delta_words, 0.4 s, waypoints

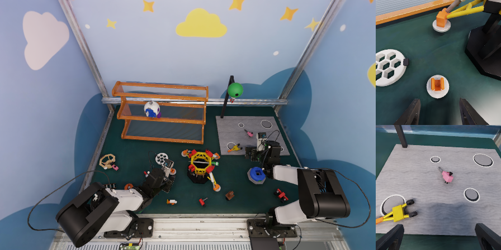R 383 803 511, 1 56 83, 100 -5 2, 93. L -76 851 373, 38 61 70, 88 0 -48, 52. Camera 882, 2 77 64, 100 -2 0

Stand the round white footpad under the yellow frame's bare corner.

L right 8 up 2 away 18 tipaway 3 ccw 2 tipright 2 close 1
